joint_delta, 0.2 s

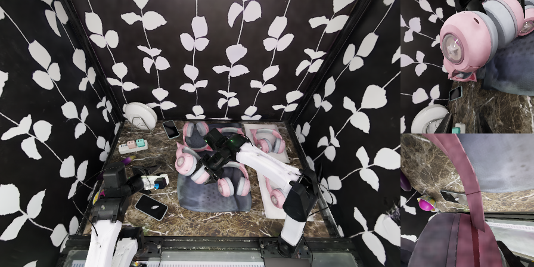R joints 45 106 97 -63 -30 80, 234 45 195, -17 55 -82, -55 -74 -38, 57. L joints 4 36 39 -34 39 78, 231 215 253, 70 -59 -41, -61 -19 -77, 30. Camera -109 58 897, 64 -1 -77, 0 -100 2

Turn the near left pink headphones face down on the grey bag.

R543530521451628455460 L457528521353393504499
